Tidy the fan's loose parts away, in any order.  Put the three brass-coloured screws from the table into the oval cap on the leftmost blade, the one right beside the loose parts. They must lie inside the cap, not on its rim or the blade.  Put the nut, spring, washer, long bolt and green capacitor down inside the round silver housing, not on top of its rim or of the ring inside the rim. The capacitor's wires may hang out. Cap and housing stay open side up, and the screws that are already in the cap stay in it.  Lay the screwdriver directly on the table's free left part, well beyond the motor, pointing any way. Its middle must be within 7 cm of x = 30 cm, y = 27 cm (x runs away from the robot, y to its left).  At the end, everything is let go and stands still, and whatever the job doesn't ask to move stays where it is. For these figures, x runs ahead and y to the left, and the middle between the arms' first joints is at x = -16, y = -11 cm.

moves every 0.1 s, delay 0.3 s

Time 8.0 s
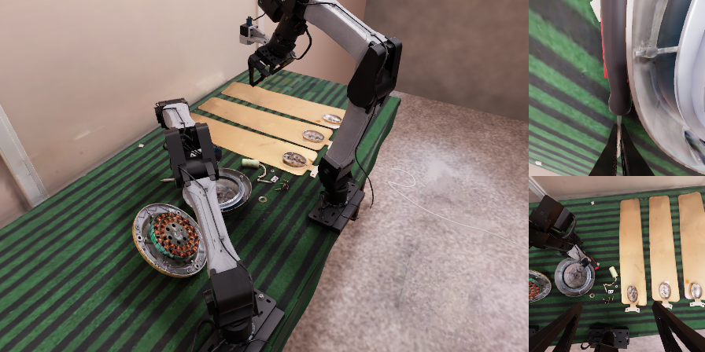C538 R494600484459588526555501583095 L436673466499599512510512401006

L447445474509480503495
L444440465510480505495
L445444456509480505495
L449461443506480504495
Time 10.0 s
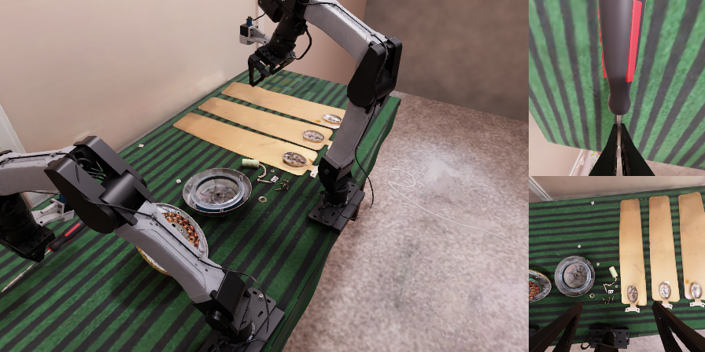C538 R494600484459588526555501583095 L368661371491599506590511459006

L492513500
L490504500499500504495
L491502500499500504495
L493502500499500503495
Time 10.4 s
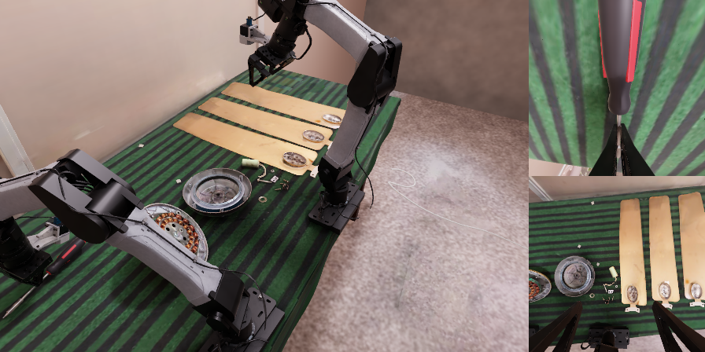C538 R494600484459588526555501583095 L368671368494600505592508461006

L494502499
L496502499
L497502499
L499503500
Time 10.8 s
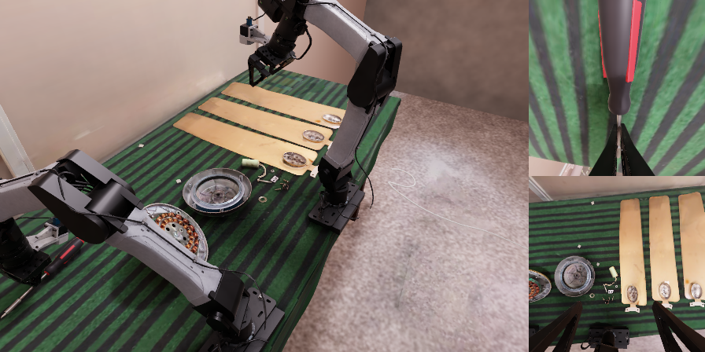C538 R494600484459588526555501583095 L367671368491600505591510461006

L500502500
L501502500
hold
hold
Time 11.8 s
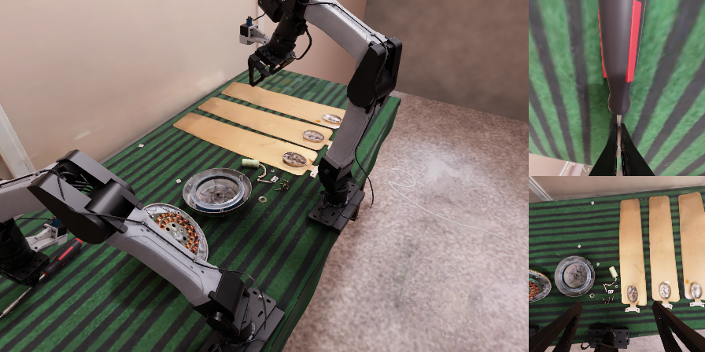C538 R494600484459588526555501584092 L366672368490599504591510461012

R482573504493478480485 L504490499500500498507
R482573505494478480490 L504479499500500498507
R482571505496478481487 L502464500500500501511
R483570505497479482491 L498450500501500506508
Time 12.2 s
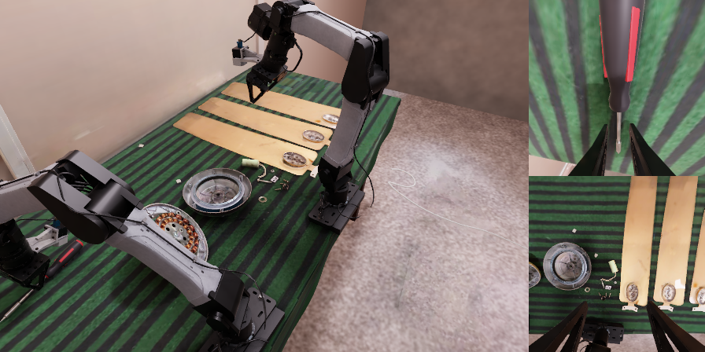C538 R491619484473596511542501591075 L366672368491599504591510461033

R486569504499483485491 L503443499502500512506
R488567503500486487495 L508434497503500518500
R496559500499491491500 L515434496503500519500
R500550497498494493500 L514440496503500519500
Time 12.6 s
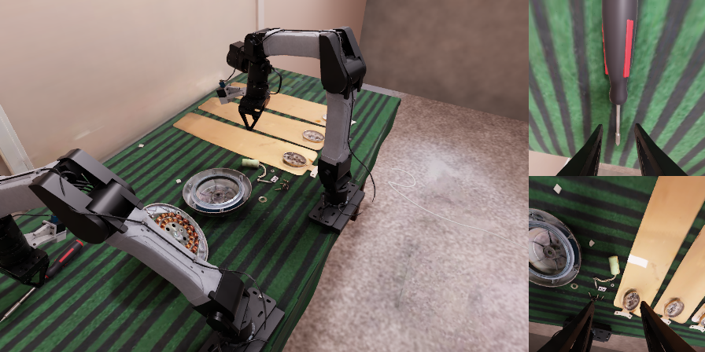C538 R485643486491600501523501597060 L367667368491600504591510461044

R502531498499497496500 L505460498502500514500
R501515499500497498500 L499477499501500509500
R500505499 L495487500500499506500
R501504497 L496489500500499505500
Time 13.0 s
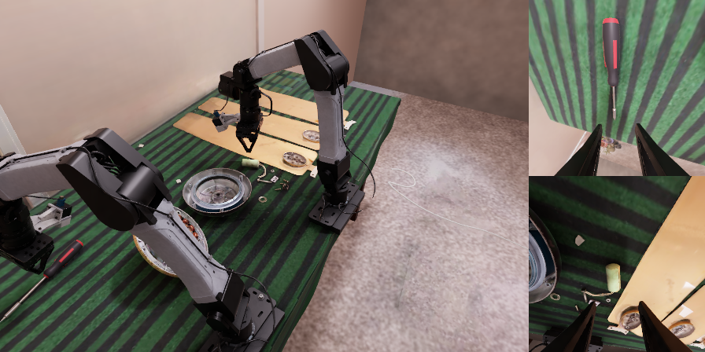C538 R485660485500600499517501599058 L374651366478597507589523461045

R503504495498498498500 L497489499500499504500
R504504494498498497500 L498488499500499504500
R505503494498499497500 L498488499500499504500
R504503495498499498500 L499490499501499503500
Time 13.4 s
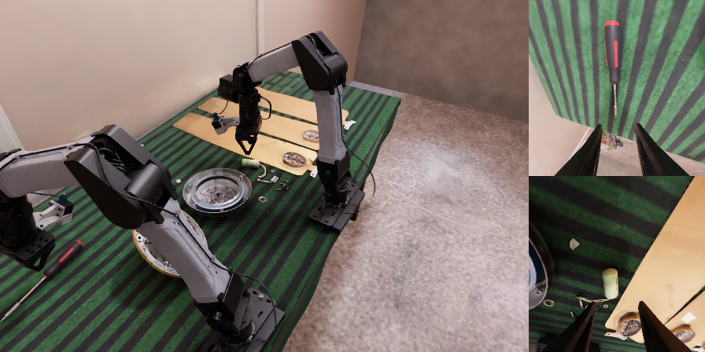C538 R483660486499600501516500599058 L373651366476597506588525460045

R504502496 L499494500
R504502497
R502501498 L500503500
R502501499 L501503500
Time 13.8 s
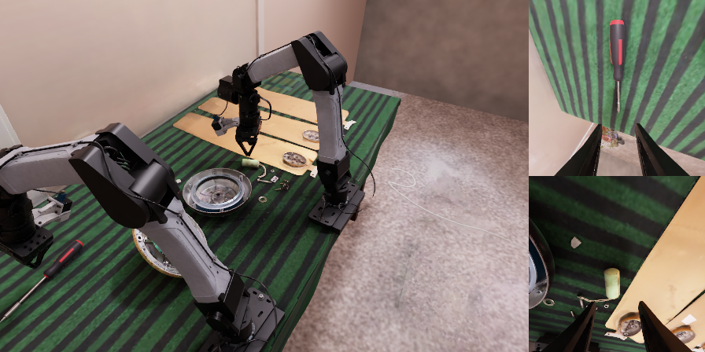C538 R484661485500600500514500599058 L373647366472596507587529461045

L501503500
L500503500
L500502500
hold
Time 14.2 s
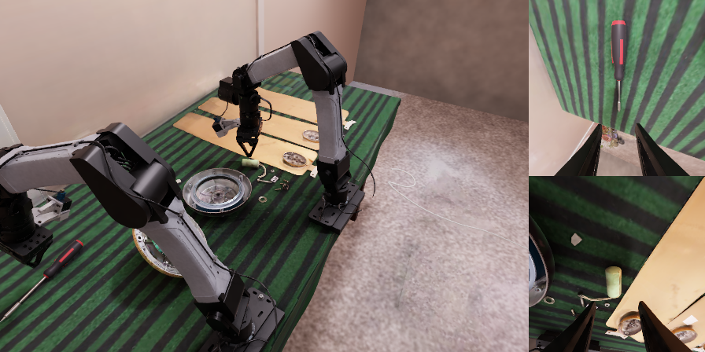C538 R485661485501600499514501599058 L373647366472596507588528461045

L500502501
L500502501
L500502501
R498508500501499501500
R496517499501497502500 L500502501
R496522500501497502500
R494523502502497502500
R492520503502498503500
R492518503502499503500
R493514503502499503500
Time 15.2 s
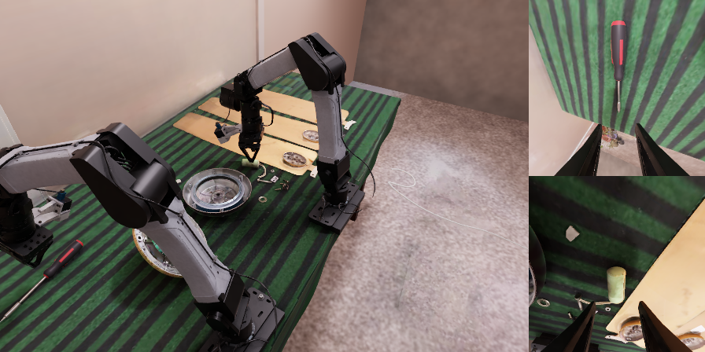C538 R486668483503600497512502599058 L373647366472596507588528461045

R494511502
R493506502
R493502503
R493500503
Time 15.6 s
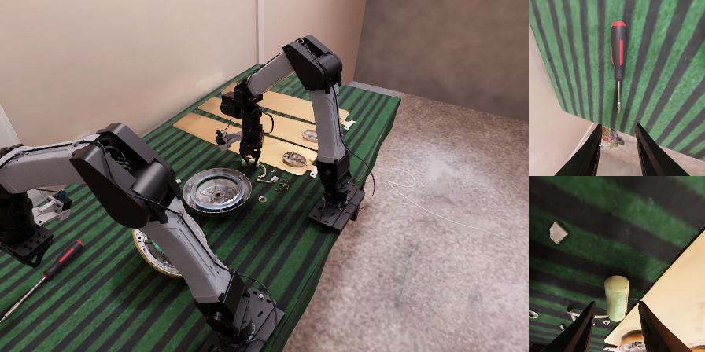C538 R487673483503600497512502599058 L373648366472596507588528461045

R494500502
R494500502
R494500502
R495500501
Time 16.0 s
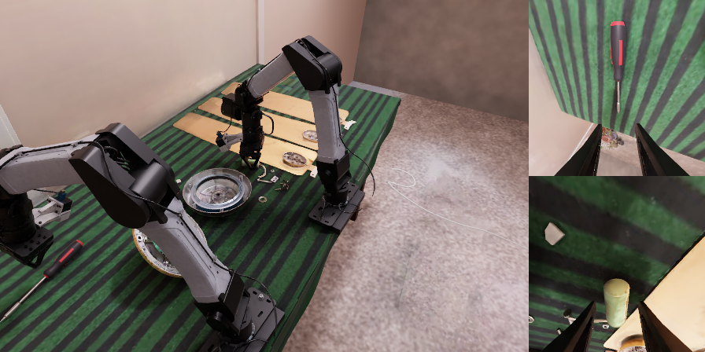C538 R486673483502600498512502599058 L373648366473596507588528461045

R496500501
R498500501
R499500500
R499499500
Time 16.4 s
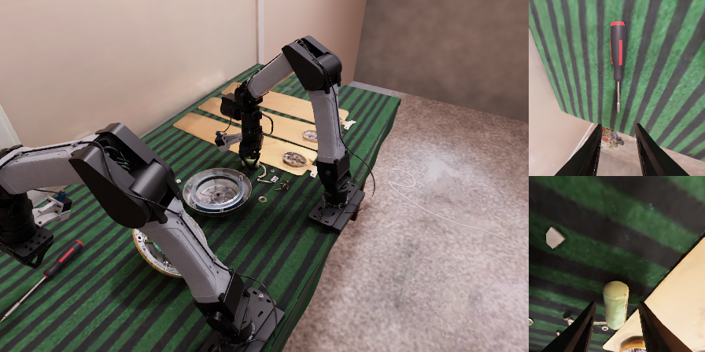C538 R485674483501600499511501599058 L373648366473596507588528461045

hold
hold
R500500500500500499461
R500500500500500499461
R500499500500500499479
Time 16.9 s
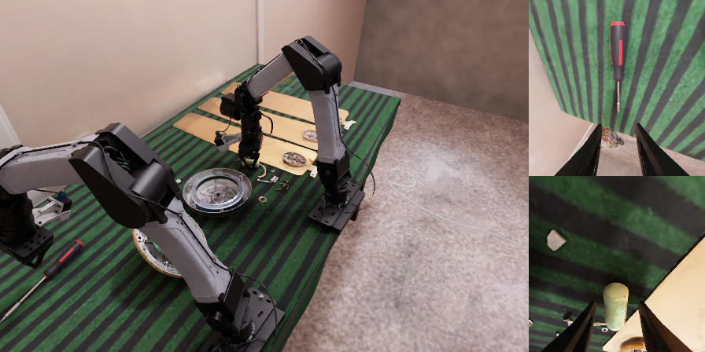C538 R485674483500600499511501599058 L373648366473596507588528461045

R500499501500500499492
R500499501500500499492
R500499501500500500492
hold
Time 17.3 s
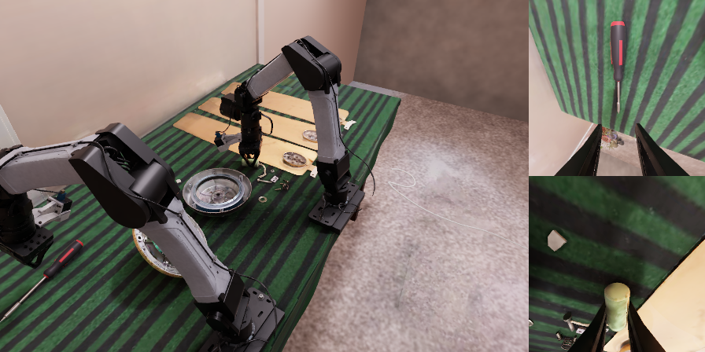C538 R485674483501600499511501599027 L373648366472596507588528461045

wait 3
R504483498499501498490
R508467494497501496490
R501449488498502497490
R493438483500503500490
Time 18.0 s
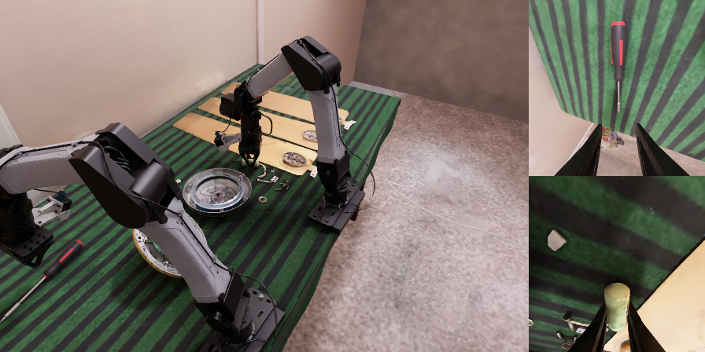C538 R485673483501600498511502599027 L373648366472596507588528461045

R478450463502503502490
R468469448502503502490
R464487436500502500490
R461494436500503500490
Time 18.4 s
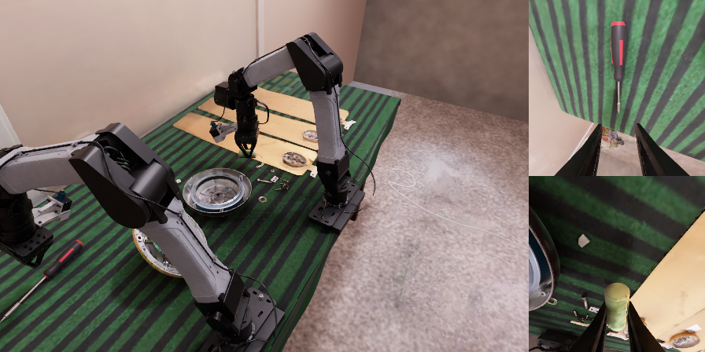C538 R480659480501600499510501599027 L373648366472596507588528461045

R461506447501504502490
R462518454501503502490
R480530475500504501490
R491536492500504500490
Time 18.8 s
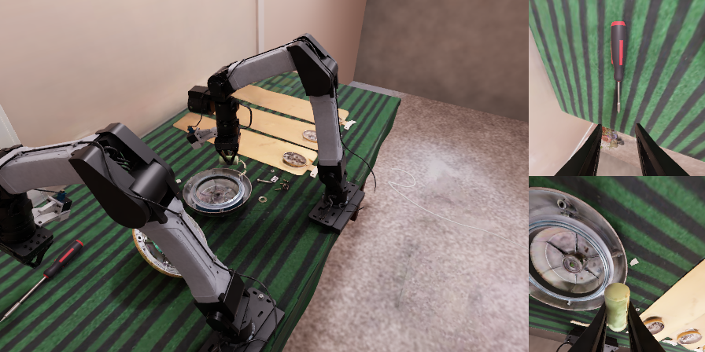C538 R466656457500600499503501600027 L373648366472596507588528461045

R498525503501504502490
R500516505501504501490
R498506505501503502490
R498503506501503502490
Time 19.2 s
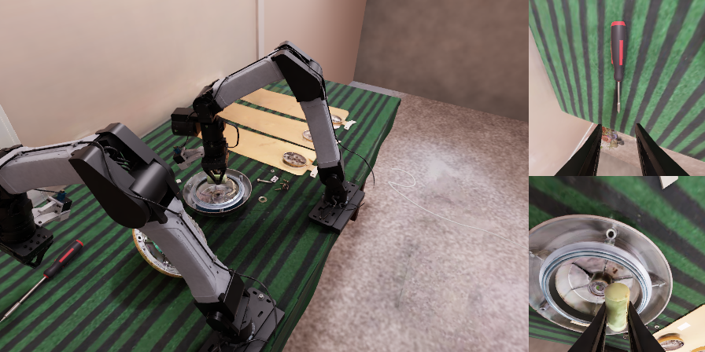C538 R463666449503600499502501600027 L373648366472596507588528461045

R499503505501503501490
R500503505501503501490
R502503504
R502503503
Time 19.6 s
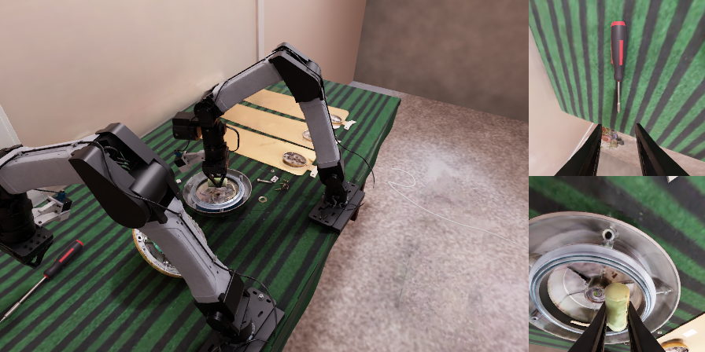C538 R462666449501600499503501600027 L373648366472596507588528461045

R502501501
hold
hold
hold
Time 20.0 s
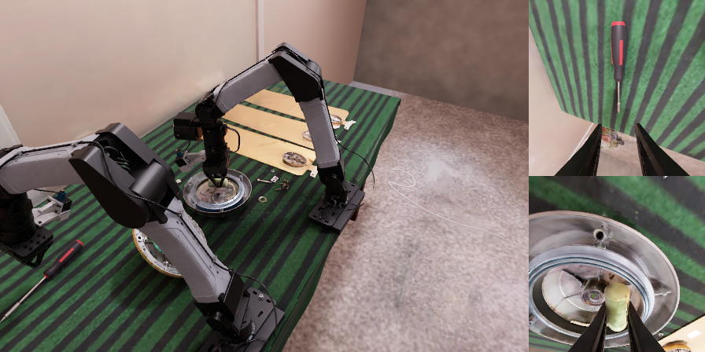C538 R462667450501600499505501600027 L373648366472596507588528461045

hold
R500500500500500500514
R500501500500500500511
R502500500500500499507
R504499499499500498500
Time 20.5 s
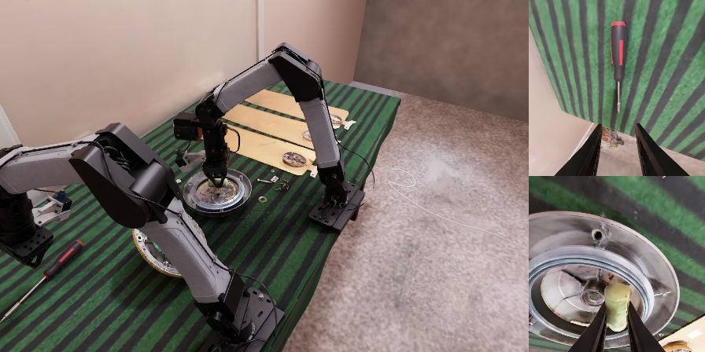C538 R462668450501600499505501600029 L373648366472596507588528461045

R505485499
R506470499
R520464508500501500500
R533462516500504504500
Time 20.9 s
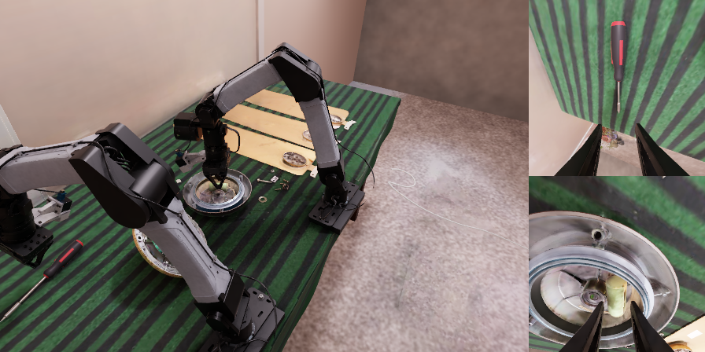C538 R463668450502600499505501600037 L373648366472596507588528461045

R553475523501506504492
R566491524500506501492
R566507523500505500491
R560513523500505501495
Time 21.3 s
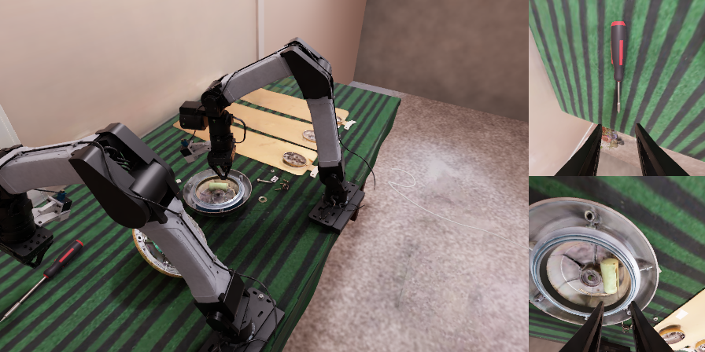C538 R471658455499600500511500599033 L373648366472596507588528461045

R538521515501503502500
R519527507501500502500
R502521503501498502500
R495511502501497503500
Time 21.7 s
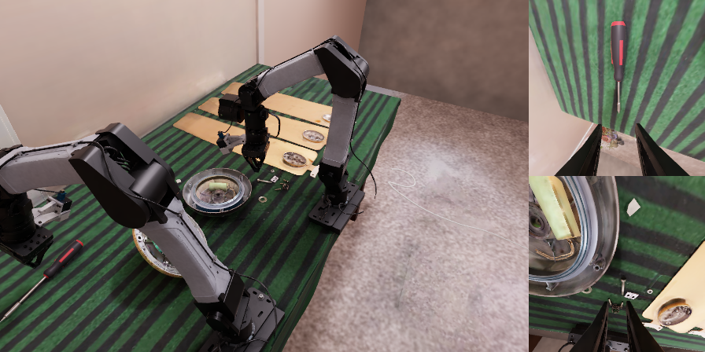C538 R495663462503600498524501597025 L373648366472596507588528461045

R492502503501497503500
R494501501500497502500
R497501500
R498501499
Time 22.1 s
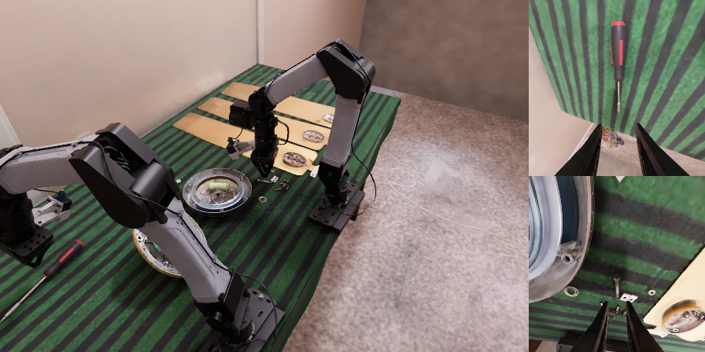C538 R496668463501600500523500597025 L373648366472596507588528461045

hold
hold
hold
hold
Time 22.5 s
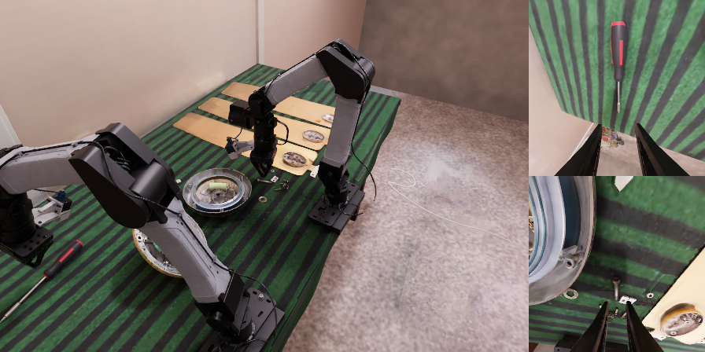C538 R496668463501600500521500598025 L373648366472596507588528461045

hold
R497506501
R495512502501501502500
R495517502
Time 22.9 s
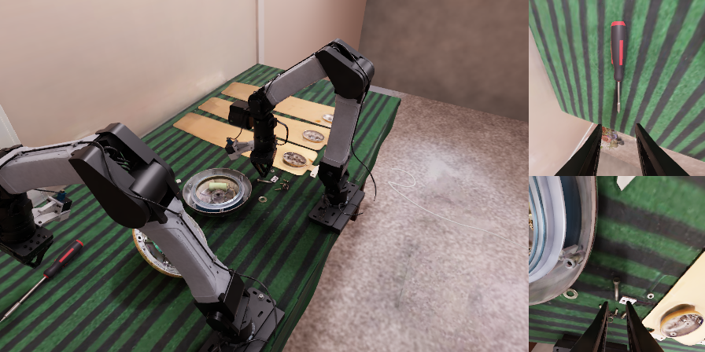C538 R496668463501600499520500598025 L373648366472596507588528461045

R498518500501501501500
R500514500500501500500
R501511500
R501506500
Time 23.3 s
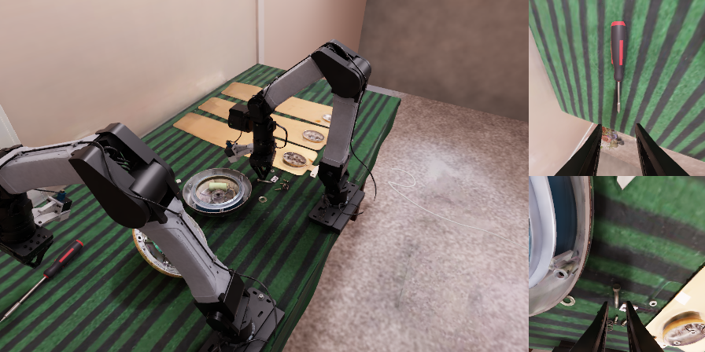C538 R495672463500600499520501598025 L373648366472596507588528461045

R501504500
R500502500
R501502499
R501502499
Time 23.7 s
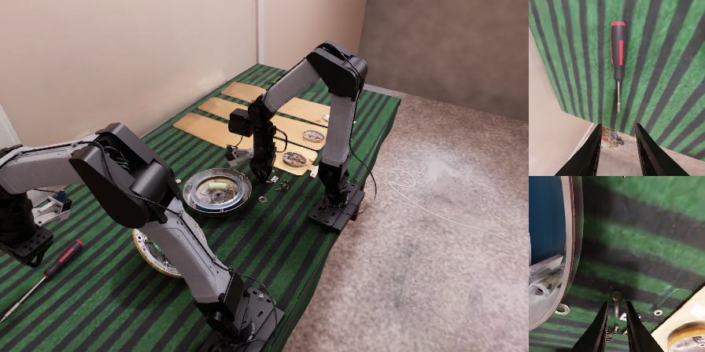C538 R495675463500600499520501598025 L373648366472596507588528461045

R502502499
R502501499
R502501499
hold
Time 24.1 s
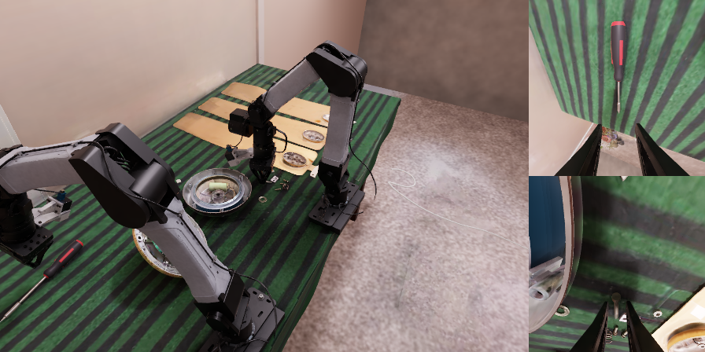C538 R495675463500600500520500598025 L373648366472596507588528461045

hold
hold
hold
hold
R500500500500500500476
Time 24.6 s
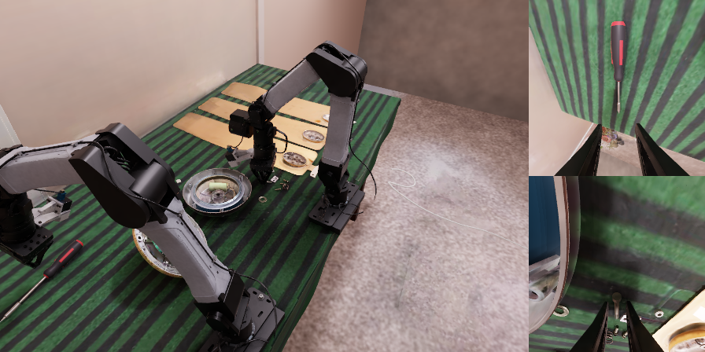C538 R495675463500600499521501598025 L373648366472596507588528461045

R500501500500500499476
R500501500500500499492
R500500500500500500493
R506484498499500497493
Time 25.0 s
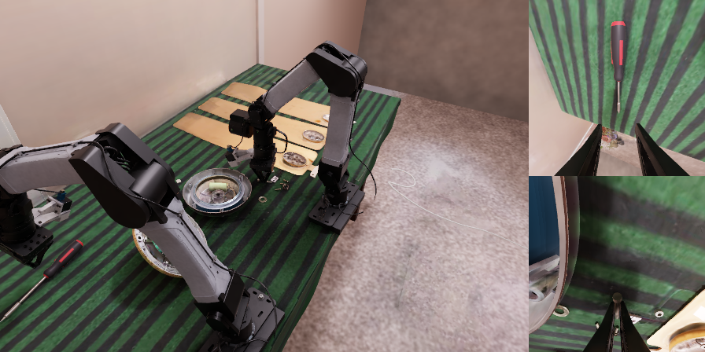C538 R495675463500600499521501598009 L373648366472596507588528461045

R511468495497501495493
R501447492498502497493
R487432492501503501493
R464451477502504503493
R451477462501504502493
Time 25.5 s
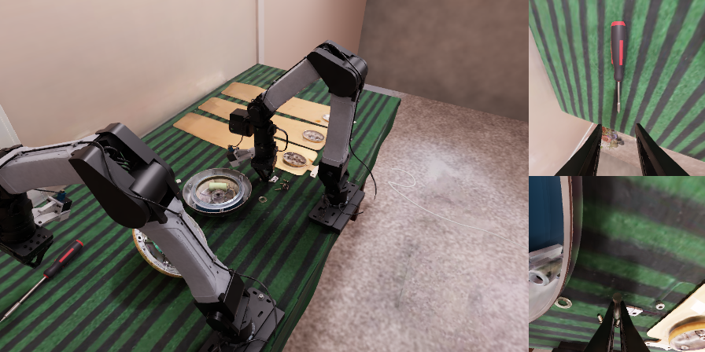C538 R497670462504600497522502597009 L373648366472596507588528461045

R447500451500503499493
R445509451499505498493
R439508454500505501493
R432506455501504505493
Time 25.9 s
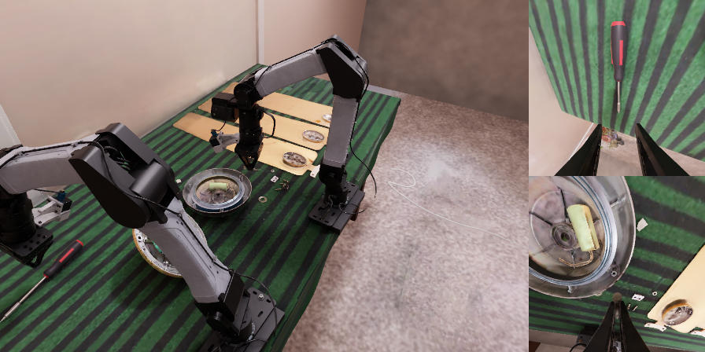C538 R482660452501600499520501598009 L373648366472596507588528461045

R447514466501503505493
R465523478501502503493
R484517491
R489507498
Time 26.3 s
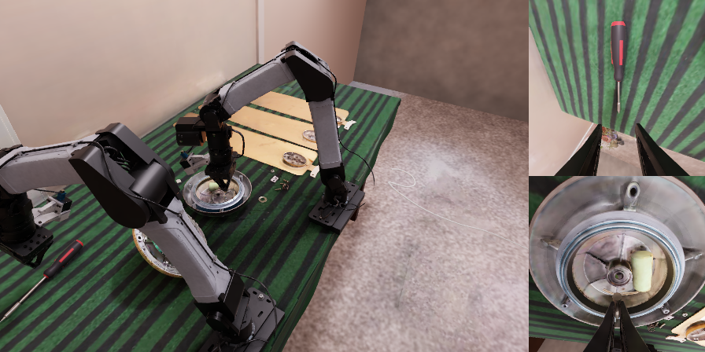C538 R463665436502600499519500598009 L373648366472596507588528461045

R490498501500501504493
R492496501500500504493
R493496501
R495496500
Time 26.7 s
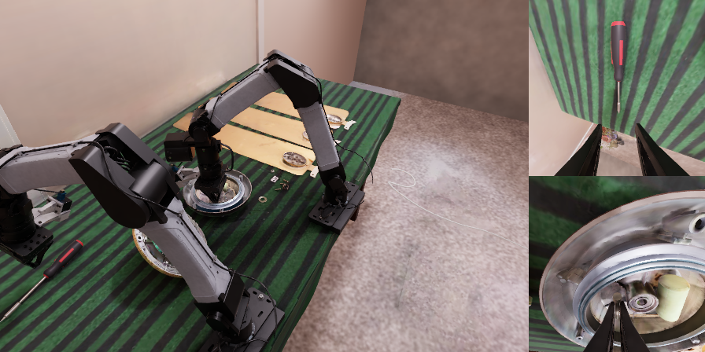C538 R461670434503600499521500598009 L373648366472596507588528461045

R496496500
R497496500
R497496501
R497496501
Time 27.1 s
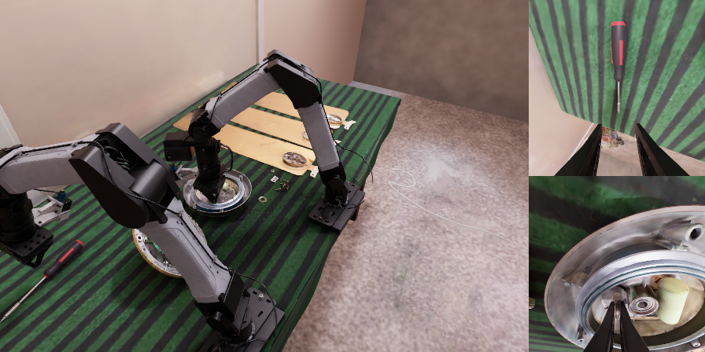C538 R460670434502600499521500598009 L373648366472596507588528461045

R497496500
R498497500
R500498500
hold
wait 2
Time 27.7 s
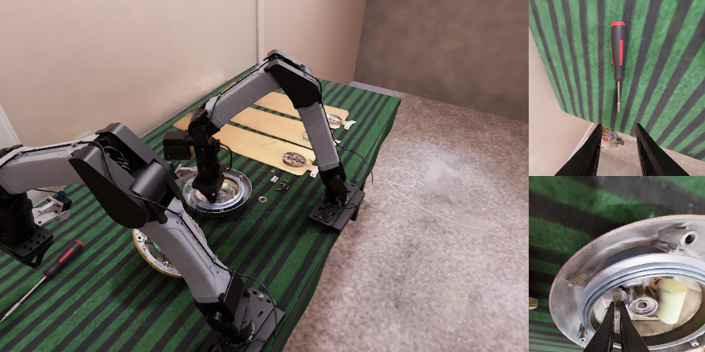C538 R459670434501600499521501598009 L373648366472596507588528461045

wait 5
R500506500
R499512500
R500512500500500499514
R503513500500501498510
R508512500500501496507
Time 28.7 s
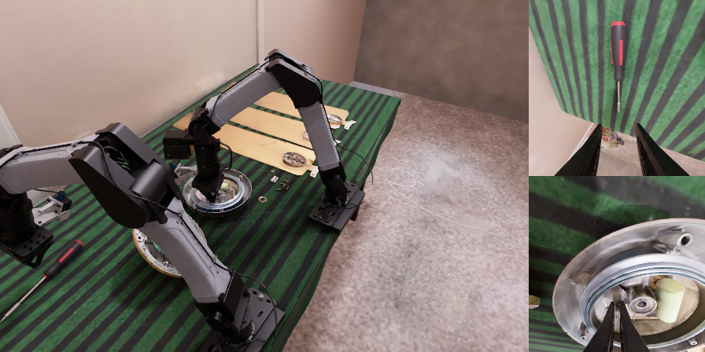C538 R458669434499600499521501598009 L373648366472596507588528461045

R512511500500500494500
R512496500501500494500
R513481500501500493500
R524468504500497495504
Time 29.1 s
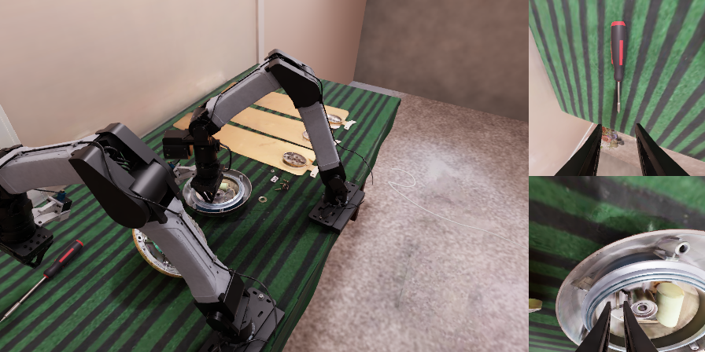C538 R458670434498600499521501598018 L373648366472596507588528461045

R532457508500495499500
R553467513500492499511
R570484517500490497508
R580500519500490493512
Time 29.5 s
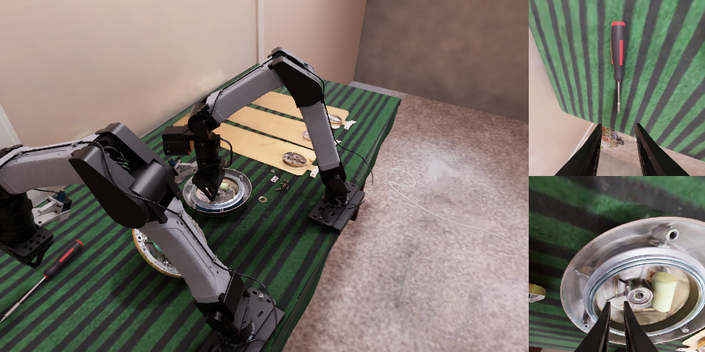C538 R461661434498600499518501598021 L373648366472596507588528461045

R579505518500489493508
R560511514500492495508
R545518510500494496500
R525518505500496495500
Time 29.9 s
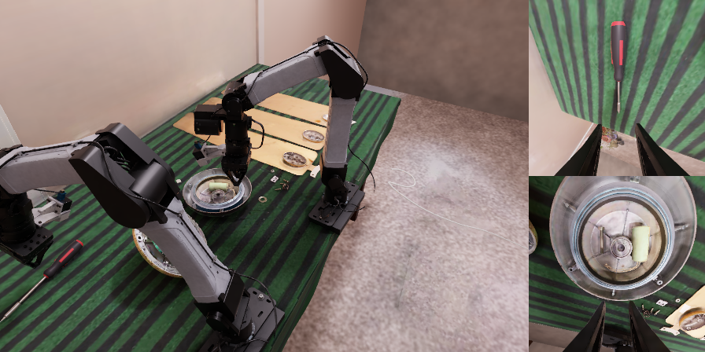C538 R483655440497600499510501599036 L373648366472596507588528461045

R512514502500497496500
R503508501
R502507501
R504507501
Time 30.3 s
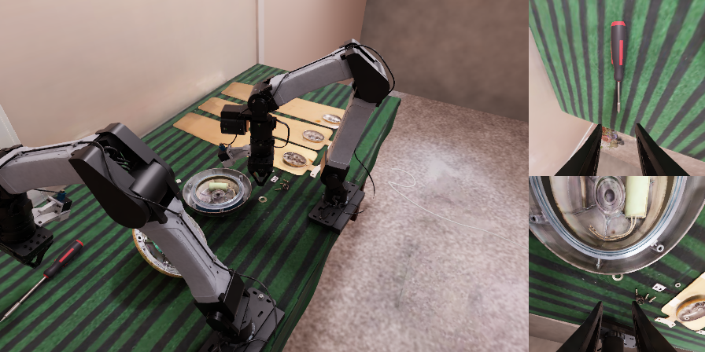C538 R494658442499600499506501600040 L373648366472596507588528461045

R505507501
R504506501
R503504501
R501503500
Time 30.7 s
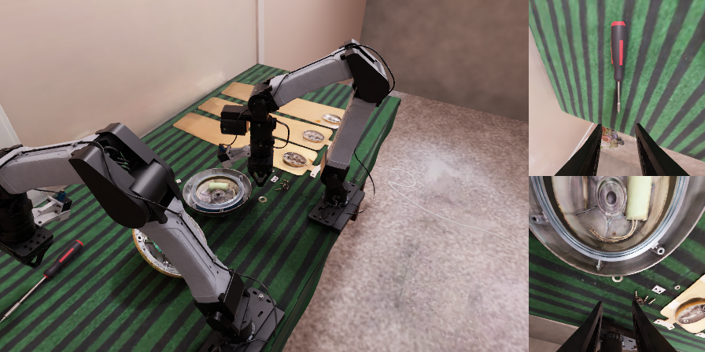C538 R494659442499600499505501600040 L373648366472596507588528461045

R501502500
R501502500
hold
hold
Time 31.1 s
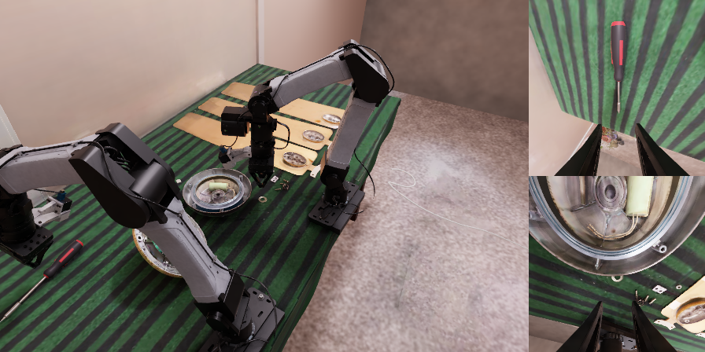C538 R494659442500600499505501600040 L373648366472596507588528461045

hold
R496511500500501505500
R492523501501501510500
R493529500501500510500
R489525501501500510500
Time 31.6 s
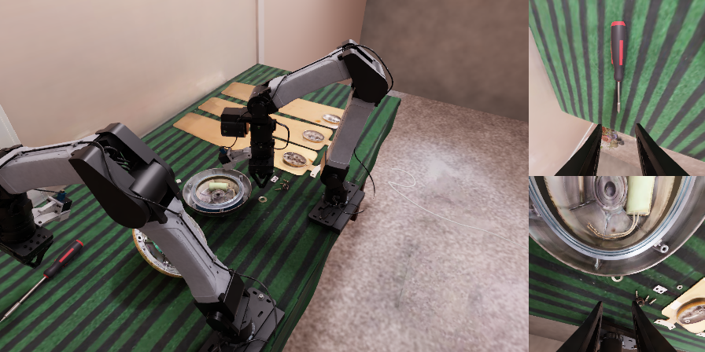C538 R494660442500600499505501600040 L373648366472596507588528461045

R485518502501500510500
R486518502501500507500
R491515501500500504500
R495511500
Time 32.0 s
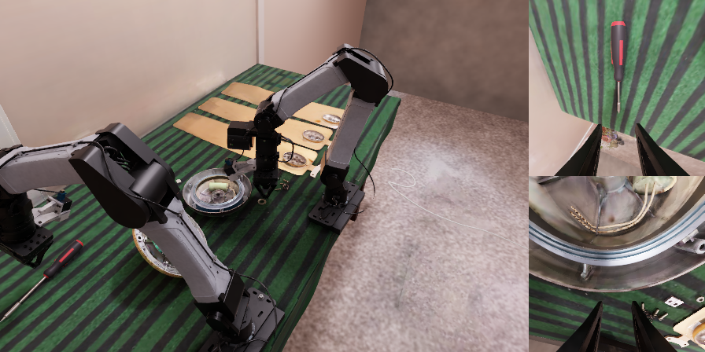C538 R496671442497600500505501600040 L373648366472596507588528461045

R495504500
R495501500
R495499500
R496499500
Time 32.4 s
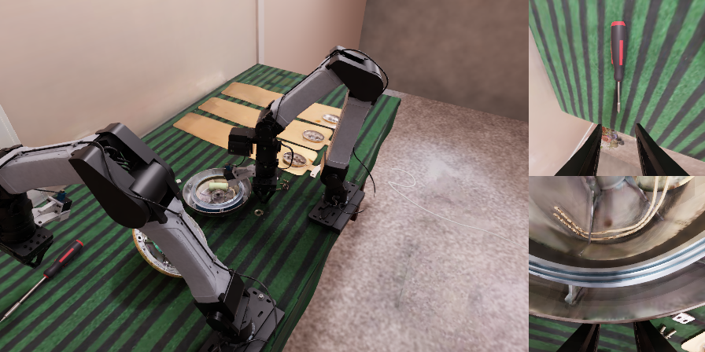C538 R495675442495600500505501600040 L373648366472596507588528461045

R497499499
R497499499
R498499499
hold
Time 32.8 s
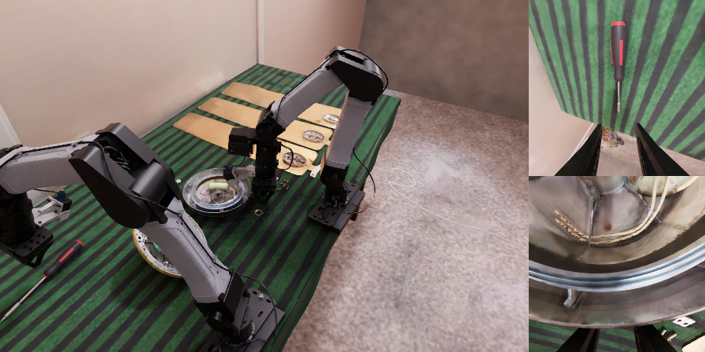C538 R495675443494600500505500600040 L373648366472596507588528461045

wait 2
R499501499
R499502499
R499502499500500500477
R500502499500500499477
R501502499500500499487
